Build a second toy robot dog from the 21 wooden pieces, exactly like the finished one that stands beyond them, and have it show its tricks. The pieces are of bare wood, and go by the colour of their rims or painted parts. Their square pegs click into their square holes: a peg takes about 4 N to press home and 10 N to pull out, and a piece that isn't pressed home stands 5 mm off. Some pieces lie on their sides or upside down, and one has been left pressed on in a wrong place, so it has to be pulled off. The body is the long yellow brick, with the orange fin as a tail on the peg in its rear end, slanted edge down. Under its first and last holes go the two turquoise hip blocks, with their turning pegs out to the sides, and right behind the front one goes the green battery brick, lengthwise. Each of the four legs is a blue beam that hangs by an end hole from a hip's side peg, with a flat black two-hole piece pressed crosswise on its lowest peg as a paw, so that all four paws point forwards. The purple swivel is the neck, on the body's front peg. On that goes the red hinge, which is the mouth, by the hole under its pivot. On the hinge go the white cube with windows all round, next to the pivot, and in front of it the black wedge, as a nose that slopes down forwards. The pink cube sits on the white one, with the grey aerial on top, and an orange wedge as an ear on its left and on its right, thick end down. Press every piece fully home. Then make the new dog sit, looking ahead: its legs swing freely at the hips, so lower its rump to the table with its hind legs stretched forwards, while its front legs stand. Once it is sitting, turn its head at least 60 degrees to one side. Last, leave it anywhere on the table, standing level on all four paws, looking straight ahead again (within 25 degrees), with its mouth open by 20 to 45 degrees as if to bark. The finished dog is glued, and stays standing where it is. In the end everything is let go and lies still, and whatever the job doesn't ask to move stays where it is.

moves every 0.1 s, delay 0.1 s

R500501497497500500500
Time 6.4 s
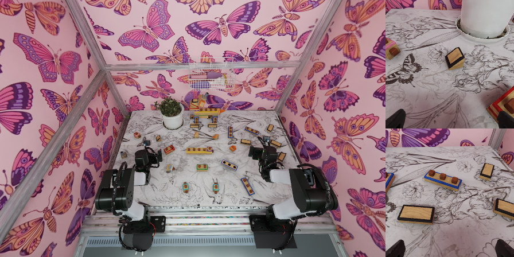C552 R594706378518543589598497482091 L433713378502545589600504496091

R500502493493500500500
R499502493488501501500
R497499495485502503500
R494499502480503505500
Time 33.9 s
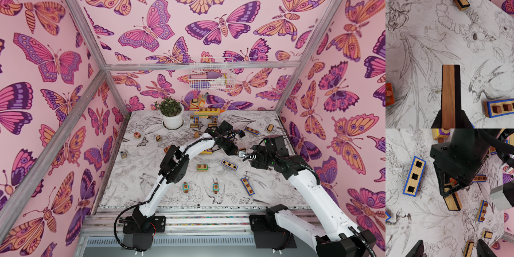C552 R563678347478577560519442580053 L562706366573568490520465408015

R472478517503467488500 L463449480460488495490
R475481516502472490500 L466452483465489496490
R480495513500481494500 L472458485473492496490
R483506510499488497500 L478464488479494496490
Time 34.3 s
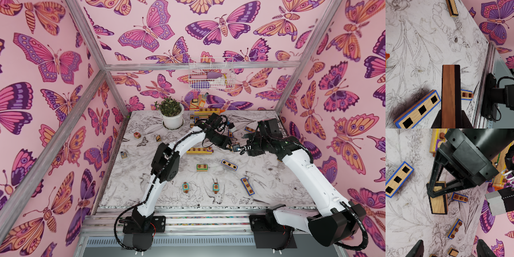C552 R554668358470577556482438576053 L550692365579557478530433432015

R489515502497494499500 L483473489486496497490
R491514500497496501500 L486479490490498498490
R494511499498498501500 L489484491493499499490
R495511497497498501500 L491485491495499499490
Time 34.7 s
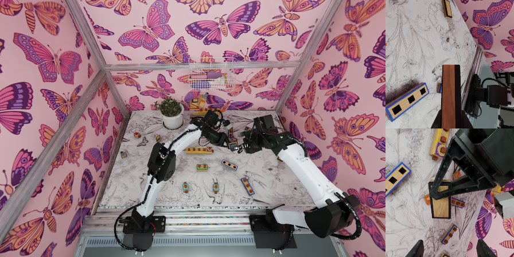C552 R551669360468578554476438575053 L547687365581553476531425441015

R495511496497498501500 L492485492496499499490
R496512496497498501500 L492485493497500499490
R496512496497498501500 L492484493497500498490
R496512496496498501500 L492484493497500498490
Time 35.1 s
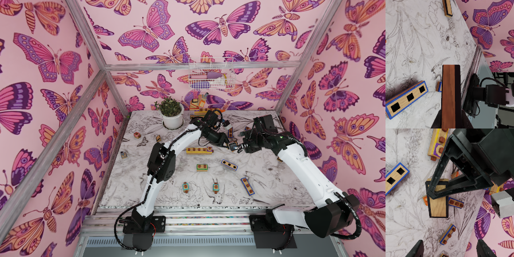C552 R551669360468578554476438575053 L547687365581553475532424443015

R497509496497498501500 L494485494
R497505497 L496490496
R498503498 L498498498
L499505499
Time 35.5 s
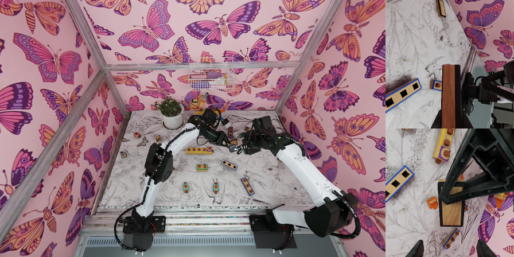C552 R550672359467579552476440576053 L545682363583550475530423444015

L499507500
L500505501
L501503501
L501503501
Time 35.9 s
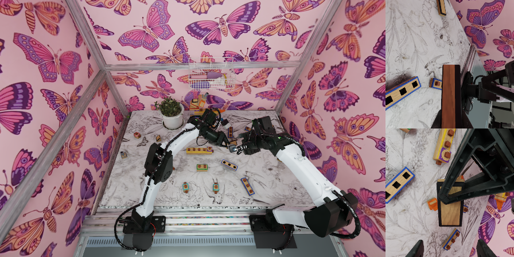C552 R550672359466579551476440576053 L545682363582551474530422445015

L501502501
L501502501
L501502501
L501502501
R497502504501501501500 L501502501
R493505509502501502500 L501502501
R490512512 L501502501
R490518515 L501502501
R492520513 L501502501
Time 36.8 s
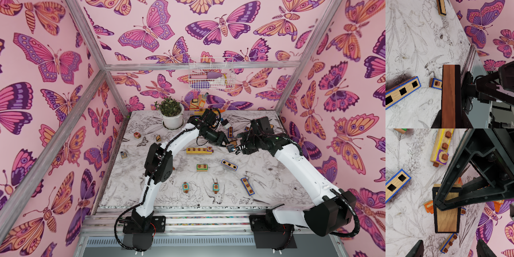C552 R548674361465578552475439575053 L545682363582551474530422445015

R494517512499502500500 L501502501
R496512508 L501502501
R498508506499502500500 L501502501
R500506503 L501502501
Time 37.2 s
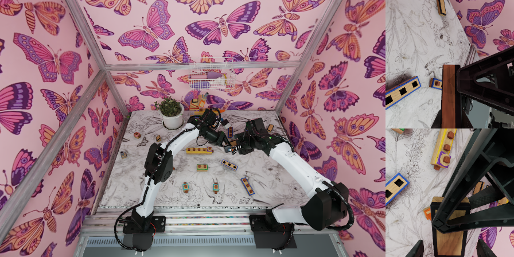C552 R546679363464578551474439575053 L545682363582551474530422445015

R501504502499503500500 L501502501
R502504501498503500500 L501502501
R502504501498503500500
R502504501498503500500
